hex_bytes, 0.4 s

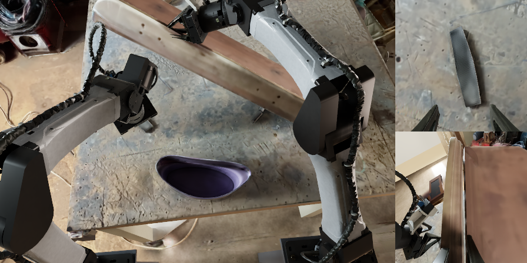R -81 470 492, -90 41 11, 26 31 92, 18. L -190 640 352, -19 92 34, 84 -3 55, 62. Camera 705, -3 90 43, 100 3 0

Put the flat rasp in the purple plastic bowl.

8008008007F97FF7F2FFF8518888C087E7C872B582
